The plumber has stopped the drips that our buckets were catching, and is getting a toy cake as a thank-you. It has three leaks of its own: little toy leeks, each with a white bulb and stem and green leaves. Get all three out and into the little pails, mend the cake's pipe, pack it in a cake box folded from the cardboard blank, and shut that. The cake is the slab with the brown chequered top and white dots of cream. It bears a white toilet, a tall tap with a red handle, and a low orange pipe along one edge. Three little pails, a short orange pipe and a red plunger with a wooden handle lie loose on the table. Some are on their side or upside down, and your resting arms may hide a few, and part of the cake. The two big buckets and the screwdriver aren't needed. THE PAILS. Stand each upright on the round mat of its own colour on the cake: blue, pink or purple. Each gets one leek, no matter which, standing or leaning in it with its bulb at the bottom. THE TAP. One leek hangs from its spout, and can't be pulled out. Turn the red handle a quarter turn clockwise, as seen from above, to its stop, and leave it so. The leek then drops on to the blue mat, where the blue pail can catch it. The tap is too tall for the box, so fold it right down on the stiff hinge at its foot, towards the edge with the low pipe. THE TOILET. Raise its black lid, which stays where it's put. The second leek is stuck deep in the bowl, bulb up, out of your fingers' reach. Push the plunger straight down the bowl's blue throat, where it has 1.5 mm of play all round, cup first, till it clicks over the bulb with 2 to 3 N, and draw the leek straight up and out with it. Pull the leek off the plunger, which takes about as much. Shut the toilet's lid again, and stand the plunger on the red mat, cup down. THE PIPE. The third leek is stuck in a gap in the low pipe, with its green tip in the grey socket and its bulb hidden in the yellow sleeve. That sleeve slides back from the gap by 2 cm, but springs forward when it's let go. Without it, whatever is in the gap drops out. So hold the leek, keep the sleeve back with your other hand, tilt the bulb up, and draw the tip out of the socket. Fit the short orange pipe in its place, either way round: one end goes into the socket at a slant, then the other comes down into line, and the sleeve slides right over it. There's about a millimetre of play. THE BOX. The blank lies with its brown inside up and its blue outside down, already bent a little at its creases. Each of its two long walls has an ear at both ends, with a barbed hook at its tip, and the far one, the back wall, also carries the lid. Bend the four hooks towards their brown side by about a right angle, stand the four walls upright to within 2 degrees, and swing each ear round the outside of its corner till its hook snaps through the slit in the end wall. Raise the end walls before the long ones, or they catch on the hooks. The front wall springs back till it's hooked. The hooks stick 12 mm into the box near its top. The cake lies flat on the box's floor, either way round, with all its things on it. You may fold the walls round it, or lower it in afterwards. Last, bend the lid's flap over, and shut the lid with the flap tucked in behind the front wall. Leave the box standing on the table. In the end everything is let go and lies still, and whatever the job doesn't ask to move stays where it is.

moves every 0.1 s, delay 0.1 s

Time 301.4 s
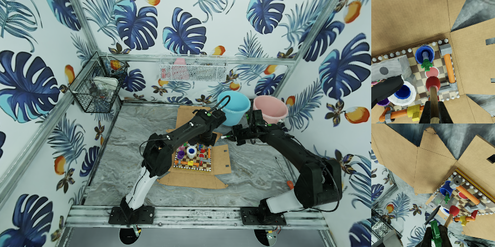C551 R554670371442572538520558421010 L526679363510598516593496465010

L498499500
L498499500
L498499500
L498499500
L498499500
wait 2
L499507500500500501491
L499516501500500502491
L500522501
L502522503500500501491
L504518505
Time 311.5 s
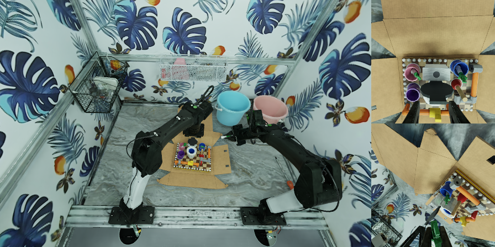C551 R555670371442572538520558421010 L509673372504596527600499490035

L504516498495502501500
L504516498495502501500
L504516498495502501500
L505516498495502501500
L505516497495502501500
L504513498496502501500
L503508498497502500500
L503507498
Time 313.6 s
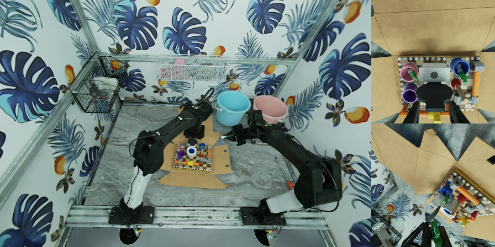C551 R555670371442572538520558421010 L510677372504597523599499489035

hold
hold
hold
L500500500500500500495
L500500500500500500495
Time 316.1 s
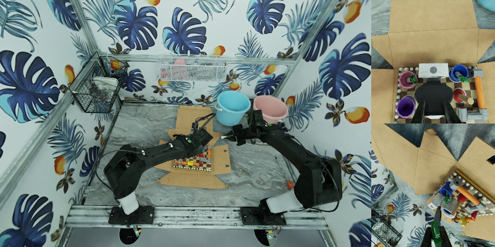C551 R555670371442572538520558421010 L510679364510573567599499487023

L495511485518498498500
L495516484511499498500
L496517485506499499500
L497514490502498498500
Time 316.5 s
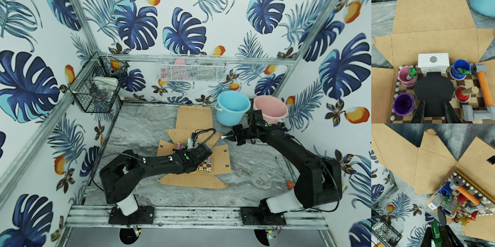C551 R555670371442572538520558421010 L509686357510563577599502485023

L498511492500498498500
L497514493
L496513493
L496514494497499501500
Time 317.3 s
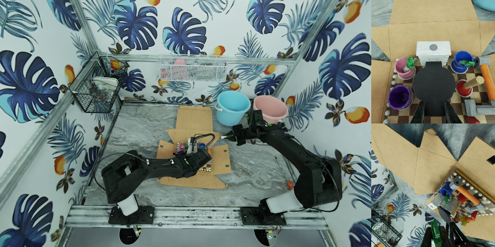C551 R555670371442572538520558421010 L509690356510563577599500487023

L498515494496500501500
L499511495497500500500
L499509496
L498507496
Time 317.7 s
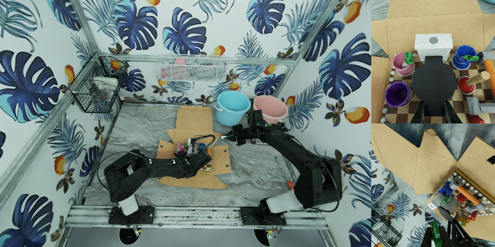C551 R555670371442572538520558421010 L509693355509565576599501487023

L499506496
L499506496
L499506496
L499505496
L499505496
L499505496
L499505496
L499505496
L499505496
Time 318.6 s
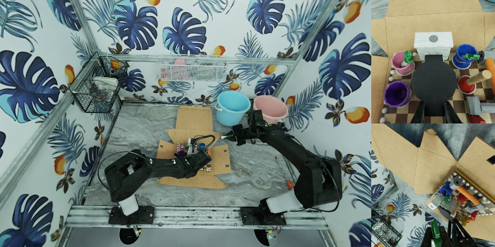C551 R555670371442572538520558421010 L509693355509565576599500487023

L499504496
L498503497
L498503497
L498503497
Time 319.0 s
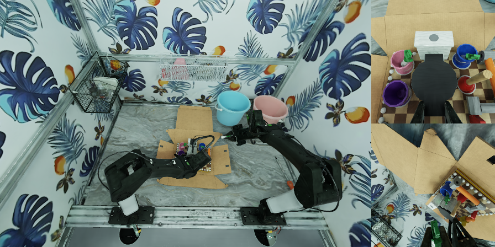C551 R555670371442572538520558421010 L509694355510565575599499488023

L498502497
L498502498
L497502498
L497502498
L498502498
L498502498
L498502498
L498502497
L498502497
L498502498
L497502498
L498502498
L498502498
L498502498
L498502498
L498502498
L498502498
L498502498
L498501498
L498503499
L499504500
L499504500
L499503499
L499503499499500501514
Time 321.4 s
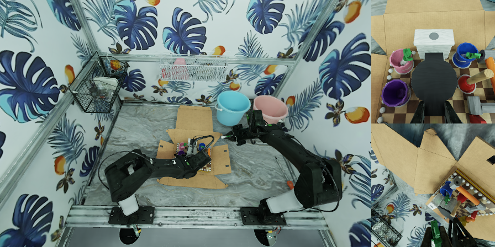C551 R555670371442572538520558421010 L509694355510565575599499488023

L499502499499500501510
L500500501500499501505
L502495503
L502493505503499498500
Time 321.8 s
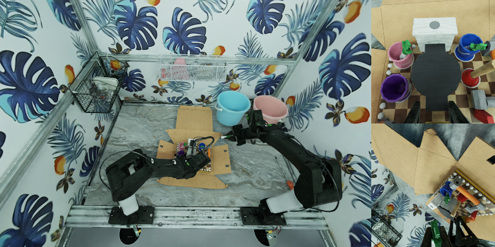C551 R555670371442572538520558421010 L508697354509569572599501487034

L502492506504499498500
R489498499504497493500 L502492506504499498500
R478496498508494486500 L503491505504499498500
R469494497511491481500 L503491505504499498500
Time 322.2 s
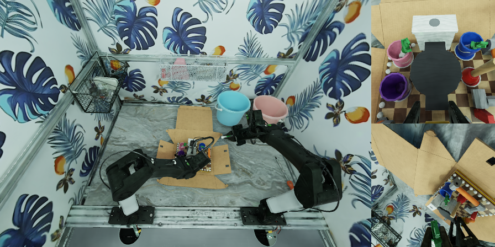C551 R552671370445574538525558422010 L508697353509569572599501486034

R468489500514491478500 L503491506504499498500
R473487504516492477500 L503491506504499498500
R475488505516493476500 L503491506504499498500
R478492504514494476500 L501479497504499498500
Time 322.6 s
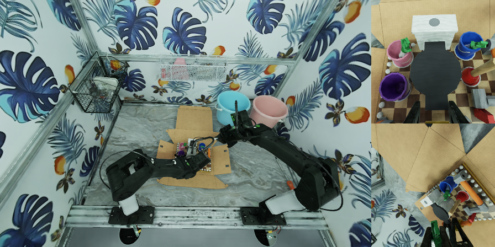C551 R540668367454578542546562436010 L508697353509569572599501486034

R479496505513494477500 L499466488503499498500
R486500506510496480500 L496462486503498498500
R488502506509497481500 L489452493501499494500
R487501505509497481500 L482448503499498490500
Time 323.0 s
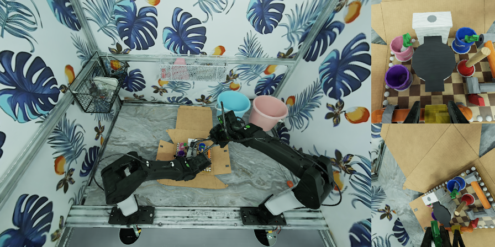C551 R532666367463580548560560447010 L507693348510570570599501484034

R483500504509496481500 L478447506496500487500
R480503504510495480500 L474451508493501485500
R480506504511494479500 L474456507490504485500
R484507504510495481500 L480466505491506488500
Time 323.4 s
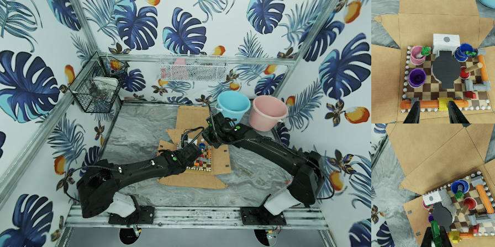C551 R524666366473580554574553458010 L497679350519573566598485488034

R481510504511495480500 L479474505490508486500
R477511506513494478500 L477479505489510483500
R471515505515493476500 L471485507487510480500
R469517505516492476500 L471492504487511479500
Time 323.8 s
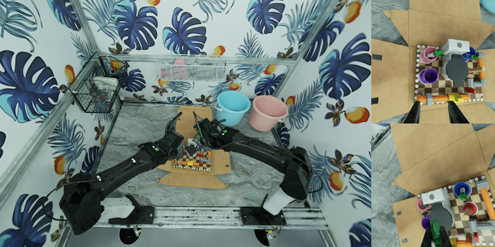C551 R516671364483579560586541470010 L485674353530577556595469491034

R469517506517492476500 L474500500486514479500
R469515508518492476500 L476502499487515478500
R470513508518492477500 L479505500489515477500
R471512508517493478500 L481511501490515478500
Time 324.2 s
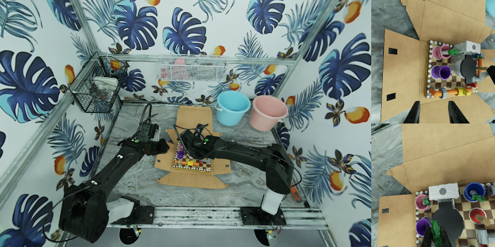C551 R507678363492573567595525484010 L473677355545578543588452496034

R479507507514495483500 L491510499493515482500
R480505507513496484500 L492512499496513484500
R481506506513496485500 L492515501498512484500
R478507505513495485500 L488518504499510485500
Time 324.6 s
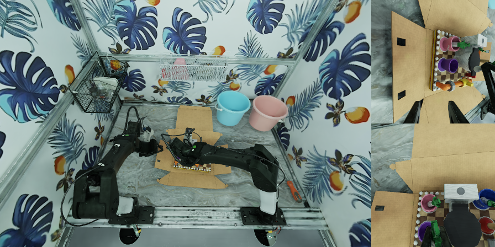C551 R499682363498565576599509495010 L466685355562573528576436498034

R484508503510496487500 L490514504500508489500
R491504503507499491500 L494509503502508491500
R496498504506501495500 L496506504504507492500
R497497504505501497500 L494507506503505492500
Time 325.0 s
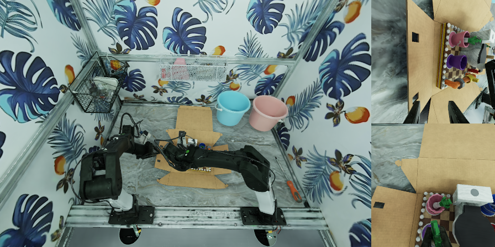C551 R496684363500561579600501499010 L462693355570568521570429499034

R497500503504501497500 L494505507503504493500
R497501502503501498500 L495502507504504494500
R497501502503501498500 L496498508505503495500
R497502502503501498500 L496497510505503495500
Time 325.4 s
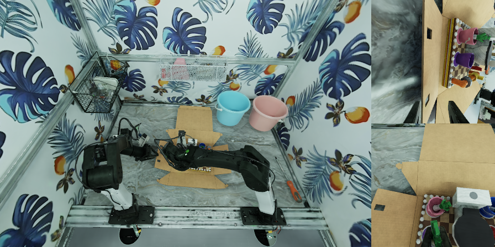C551 R496683363500560580600500499010 L460698354573566517567425500034

R497502502503501498500 L496496510505502496500
R497502502503501498500 L496497510504502496500
R497502502503501498500 L496497509504502496500
R498502502503501498500 L497495509504502496500
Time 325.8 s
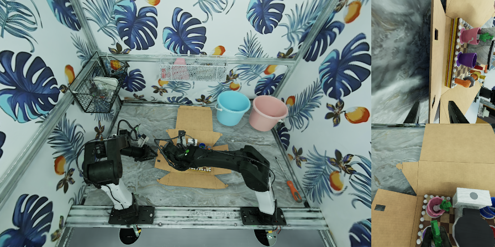C551 R496683363500559580600500499010 L458700355575564516565424500034

R498502501 L498493508504501497500
R498502500 L500491507504501498500
R498502500 L500491507504501498500
R498502500 L500491508504501498500
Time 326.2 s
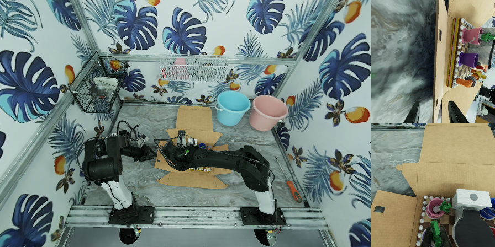C551 R496683364501559581600500499010 L458701355576563516564423500034

R498502500 L500491508504501498500
R498502500 L500491508504501498500
R498502500 L500492507504500498500
R498502500 L500492507504500498500
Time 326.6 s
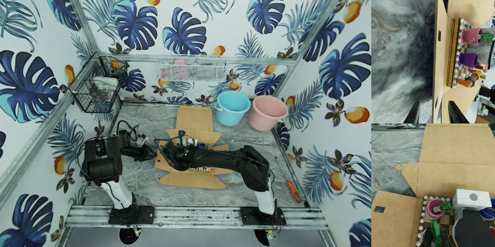C551 R496683364501559581600500499010 L458700355576563516564423499034

R498502500 L500492507504500498500
R498502500 L500492507504500498500
L500492507504500498500
L500492507504500498500
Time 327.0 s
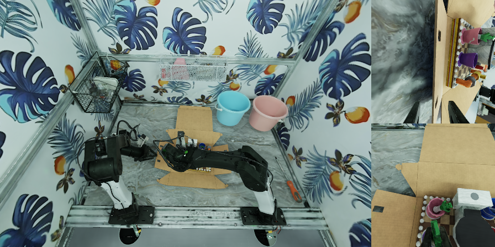C551 R495684363502558582600499499010 L458700355576563516564423499034

L500492507504500498500
L499494506504500499500
L499495504503501499500
L499497503
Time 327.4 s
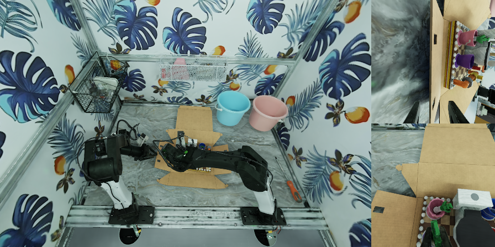C551 R495684364502558582600499499010 L458699356577562517563422498034

L499497503
L500498501
hold
hold
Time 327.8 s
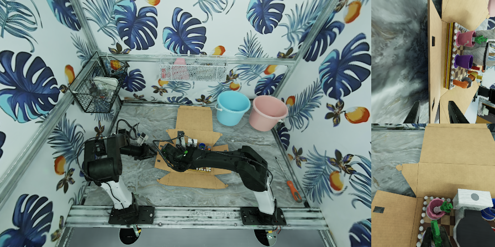C551 R495684364502558582600499499010 L458699357577561517563422496034

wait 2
R497508498
R495515496
R495516496
R497516497
R500514499
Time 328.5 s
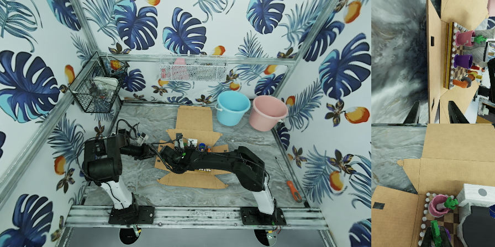C551 R493688362501558582600498500010 L458699357577561517563422496034

R502515500
R504514499
R505515498
R506515498
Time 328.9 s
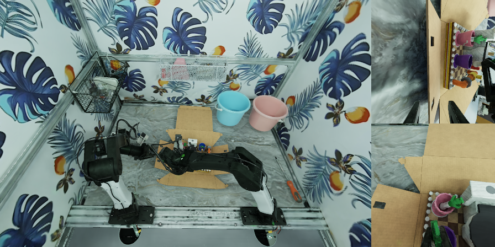C551 R492690363501557582600499500010 L458699357577561517563422496034

R506515498
R506517498
R506516498
R506513499
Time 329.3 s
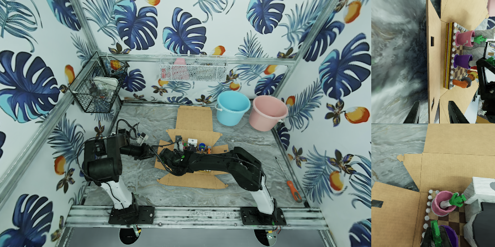C551 R492692363500557582600499500010 L458699357577561517563422496034

R506510498
R506508498
R506508498
R506508498
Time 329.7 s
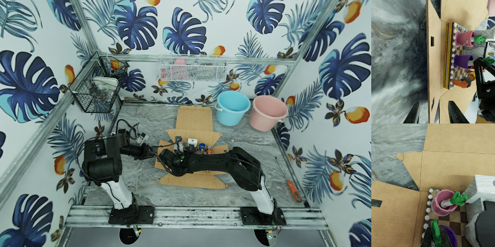C551 R492693363500557582600500500010 L458699357577561517563422496034

R506508498
R507508498
R507508498
R506508498
R507508498
R507508498
R506508498
R507508498
R507508498
R507508498
R507508498
R507508498
R505506498
R503503500
R502501500
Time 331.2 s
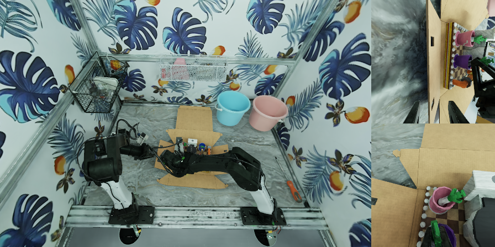C551 R493695362501557582600499499010 L458699357577561517563422496034

R502501500
R502501500
R502501500
R502501500
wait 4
R501500501500500500514
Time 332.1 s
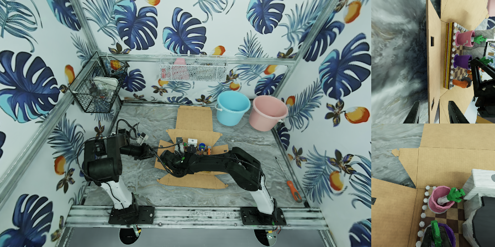C551 R493695362501558582600499499010 L458699357577561517563422496034

R501500501500500500514
R500500501500500500510
hold
hold
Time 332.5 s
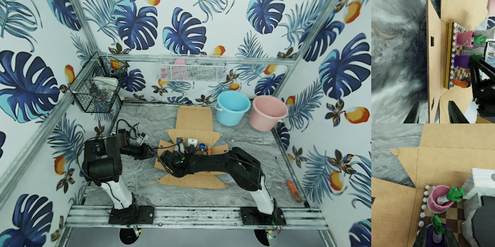C551 R494695362502558582600498499023 L458699357577561517563422496034

hold
R501481492
R502464484499500501500
R516458486496498504507
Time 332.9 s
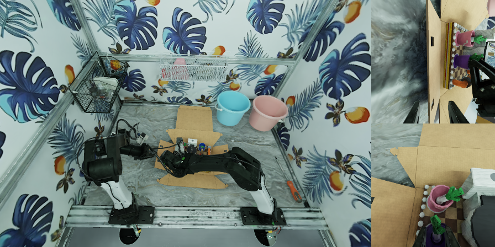C551 R495696361503559581600496499023 L458699357577561517563422496034

R526453491494497509507
R536457498491496513500
R528473501491496510500
R526484502490494509500
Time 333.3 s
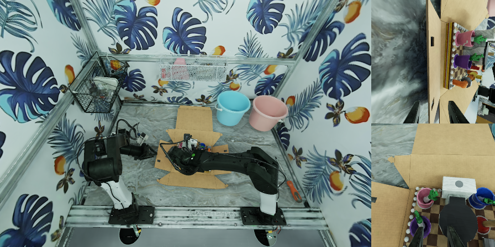C551 R505683360499563578600505498030 L458699357577561517563422496034

R525489500489491510500
R531487499487490512500
R522481502491492512500
R520478503492491513500
